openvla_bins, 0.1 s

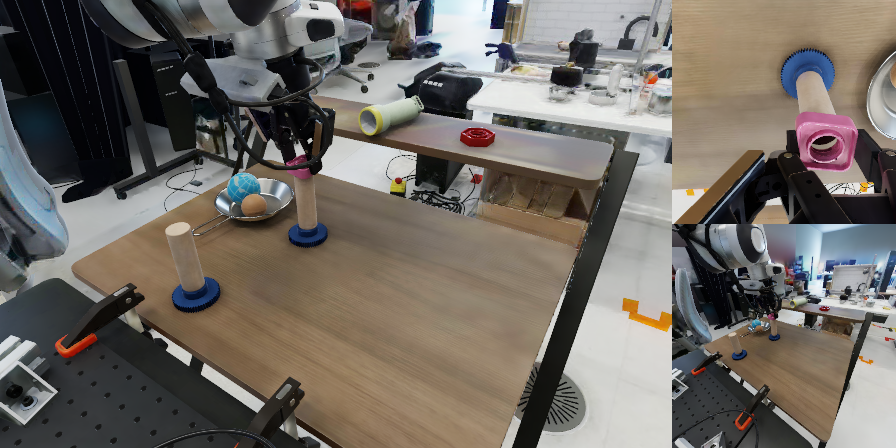R -49 -90 639, 17 73 67, -80 -30 52, 42. Camera 401, -4 -84 -55

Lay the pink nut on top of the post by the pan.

128 128 128 128 128 128 9
